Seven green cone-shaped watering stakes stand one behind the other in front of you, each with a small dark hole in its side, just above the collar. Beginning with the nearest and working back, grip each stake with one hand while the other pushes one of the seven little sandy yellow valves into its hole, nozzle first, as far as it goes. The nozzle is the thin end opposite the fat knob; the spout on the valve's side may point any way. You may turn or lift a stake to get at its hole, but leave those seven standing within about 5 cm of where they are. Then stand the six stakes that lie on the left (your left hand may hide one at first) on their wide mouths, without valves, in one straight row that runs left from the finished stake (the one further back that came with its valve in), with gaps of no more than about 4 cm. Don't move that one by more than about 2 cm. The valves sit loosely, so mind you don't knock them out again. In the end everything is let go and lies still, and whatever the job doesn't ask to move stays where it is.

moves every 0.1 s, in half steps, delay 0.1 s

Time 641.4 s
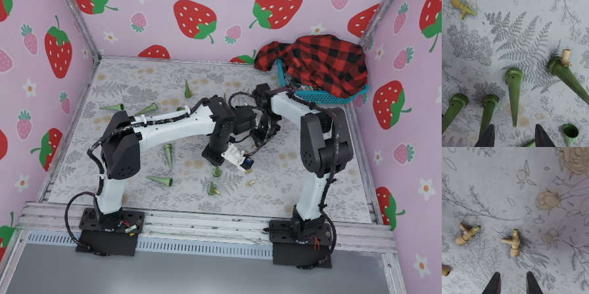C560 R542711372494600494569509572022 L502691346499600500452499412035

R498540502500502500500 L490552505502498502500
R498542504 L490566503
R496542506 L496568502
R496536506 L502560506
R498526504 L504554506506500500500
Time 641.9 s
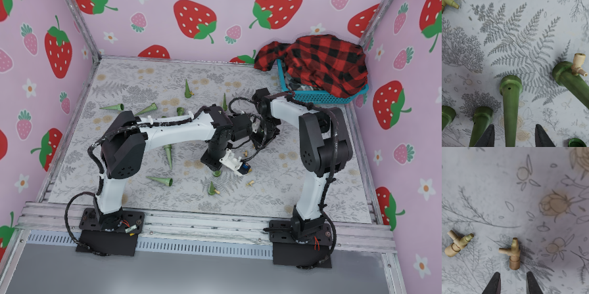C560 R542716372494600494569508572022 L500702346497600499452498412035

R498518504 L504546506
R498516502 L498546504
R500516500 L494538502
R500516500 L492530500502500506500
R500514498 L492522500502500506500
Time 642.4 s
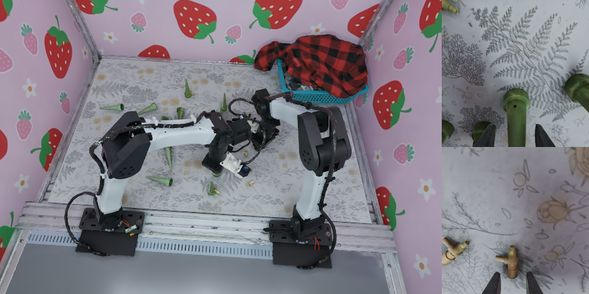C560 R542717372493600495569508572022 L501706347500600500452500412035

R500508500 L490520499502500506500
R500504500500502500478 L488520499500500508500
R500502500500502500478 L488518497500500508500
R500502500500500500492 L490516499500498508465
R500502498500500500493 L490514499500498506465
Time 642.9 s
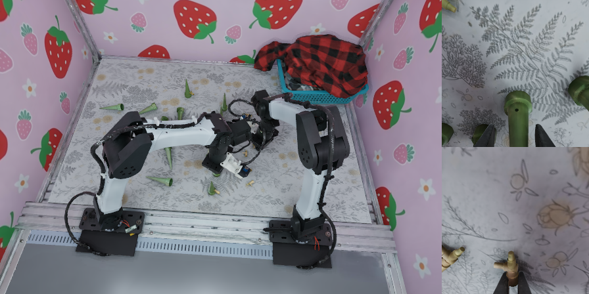C560 R542718373494600494570509571008 L501708347499600501452500412016

R500490498500500500493 L494494500500500502486
R500476498 L494480500500500502486
R495454484496500502493 L496470500506506496486
R490432471494502504493 L500460502513514487490
R482412459491504511493 L502450506519520477490
R473398450487506519493 L508442508524526469490
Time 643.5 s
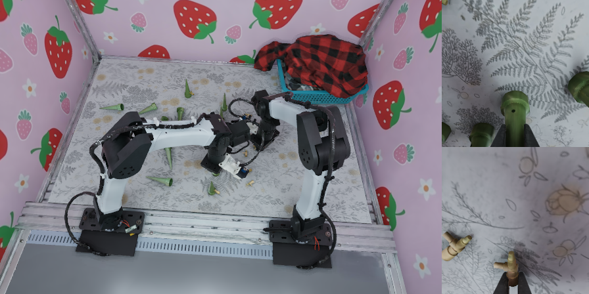C560 R542714369494599490571511570008 L499708347499600503449502414016

R475416455485506519493 L521442511522524469490
R473426446477508523493 L531442514524526465490
R470430438471508526493 L535446516526530460490
R468428434470510532493 L535446514527534456490
R466424434468512534493 L539440518531536452490
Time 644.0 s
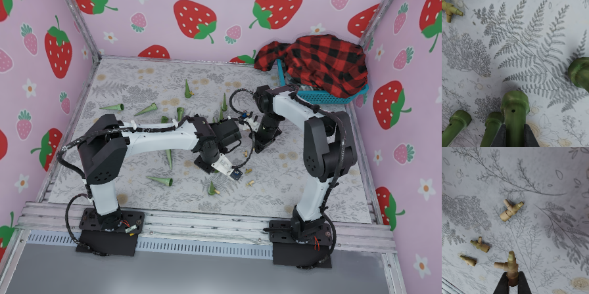C560 R538704360483596478571528564008 L499703347516598513438520424016

R464430434468514536493 L547440519533536450490
R464434436466514536493 L549444519531538448490
R462442434466514536493 L549448519529534450490
R462446432464514536493 L549448521527532452490
R460454430464516536493 L549446517522524461490
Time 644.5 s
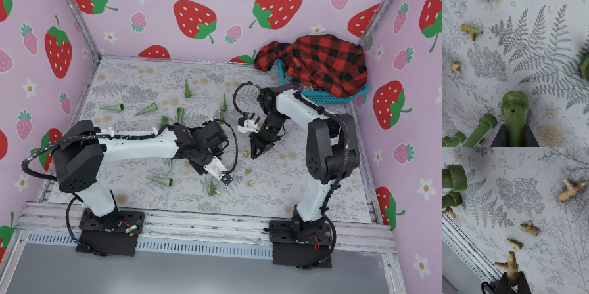C560 R532697351465586462569551552008 L500701349538590521431542441016

R460460430462516536493 L545446513516516469490
R458466434462516538493 L539448512510510473490
R455468443464516538493 L531452508509506477490
R464470460474512530493 L526456506507506480490
R462474472476512529493 L522458505505504482490
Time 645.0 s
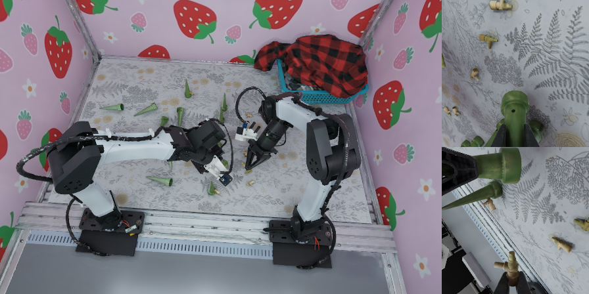C560 R527696341450571451563569535008 L504700350545587522431549447016

R461480476478510527493 L518464503505504484490
R463486476475510526493 L512476503503502490490
R465488486481508521493 L506490502
R466488498487506519493
R468488504491504517493
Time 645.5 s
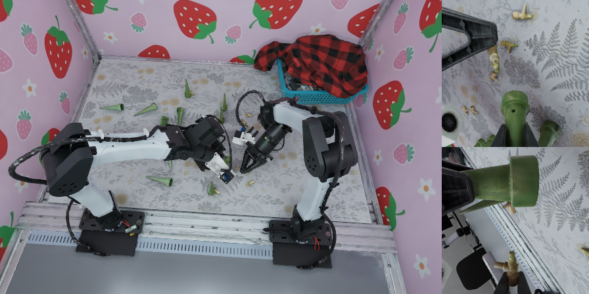C560 R522696338440559446557579523007 L506695350552582524434556450016

R472488506493504514493
R475484510495504512493
R475482516499504510493
R477482513499502510493
R481482509498502508493
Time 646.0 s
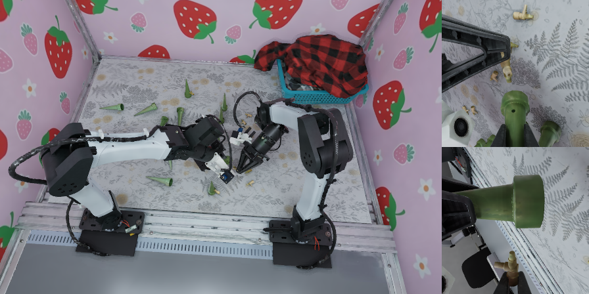C560 R520697339439557445556580521007 L506695350552582524434556450016

R484482505496502508493
R486482503496504508493
R486482503496504508493
R488482503496502508493
R490484503498502508493
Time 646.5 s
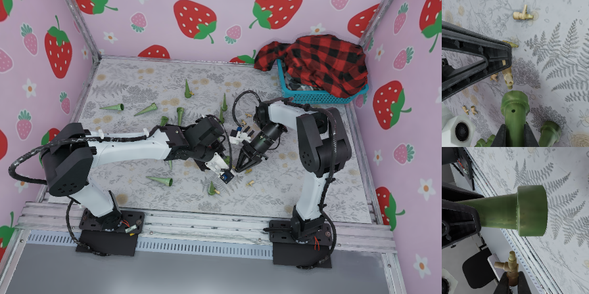C560 R518696340437556446555581520007 L506695350552582524434556450016

R494486498
R498492494
R500494494
R502496496
hold
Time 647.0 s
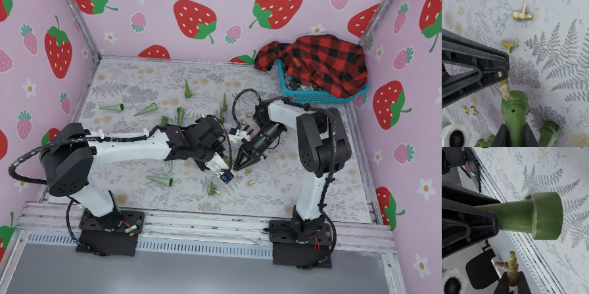C560 R517695340435553445553583519007 L506695350552582524434556450016

hold
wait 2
R498508504
R494512508502498500493
R494514508
R493514510
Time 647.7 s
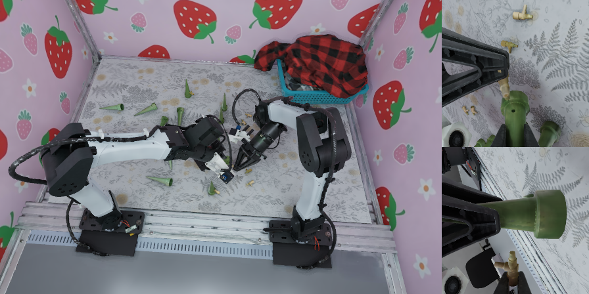C560 R517695340436553445552583519007 L506695350552582524434556450016

R491512513
R489510517
R489510519
R489512519
R489512519
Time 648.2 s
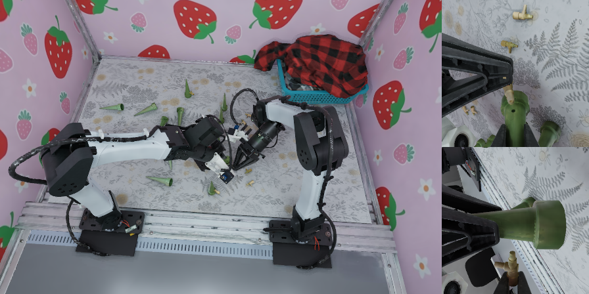C560 R516695341436553444552583520007 L506695350552582524434556450016

R489512517
R489510517
R491510515
R493508512
R495508510
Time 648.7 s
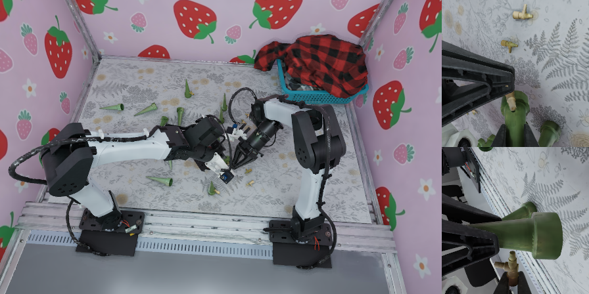C560 R515696342437553444552583521007 L506695350552582524434556450016

R495508510
R495508510
R495508510
R494508508
R496504506
R498502504
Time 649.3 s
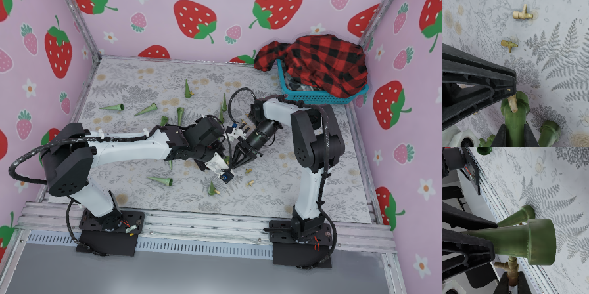C560 R515697343436554445552583520007 L506695351552582524434556450016

hold
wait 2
L502500498502506502490
R500500500502498502493 L502500498506512504490
R500500500506496504493 L502500498512522505490
R500500500508494506493 L502500498517530509490
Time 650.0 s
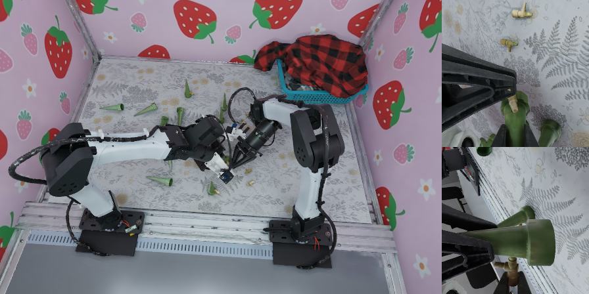C560 R515697343436554445552583520007 L506695351551582524433556452016

R500500502508494508493 L502500498506512504490
R500500500508492508493 L502500498494492498490
R500500500504496504493 L504498498486482493490
R500500500498502498493 L504498498483478491490
R500500500494504496493 L506498498494494496490
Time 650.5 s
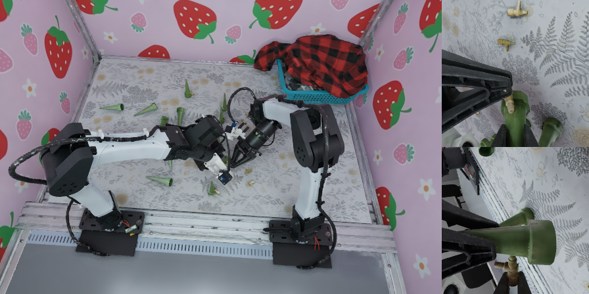C560 R514697344436554445550583523007 L505695351551583524432556452016

R500500500492506492493 L506498498506512502490
R500500500496504496493 L506498498516528507490
R502500498500500498493 L506498498523538509490
R500500500502498500493 L506498498510520503490
R500500500502496502493 L506498496498500498490
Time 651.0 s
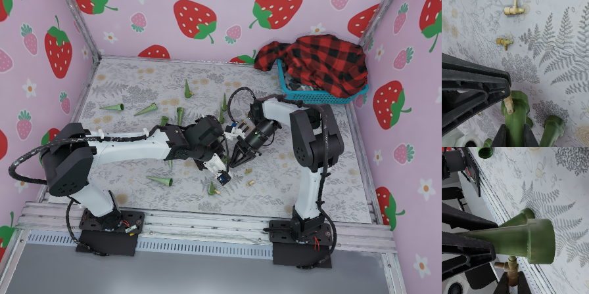C560 R514697344436554445552583521007 L505695351551583525427556461016

L506498496494494496490
L506498496494496496490
L506498496496498496490
L508498496
L508498496
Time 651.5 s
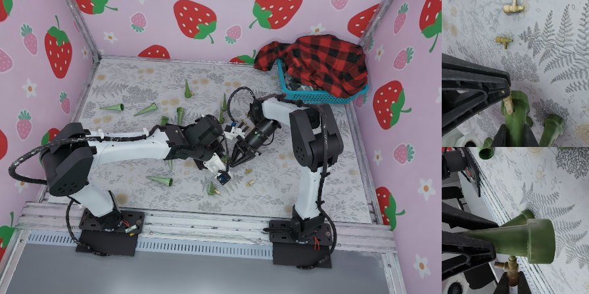C560 R514697344436554445551583522007 L505695352550583525428556458016

L508496496
L508498496
L506498498
L506496498
L506496498
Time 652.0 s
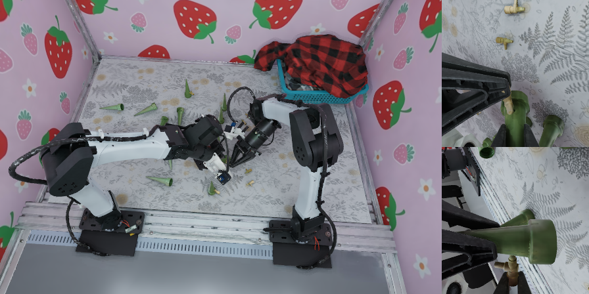C560 R514697344436553445550584522007 L505695351550583524429556457016

L506496498
L504496500
L504496500
L504496500
L504496500
L504496500
L504496500
L504496500
L504496500
R502500498500502498493 L504496500496492496490
R504500496498504496493 L504496502490484495490
R504500496494506494493 L504496502483472491490
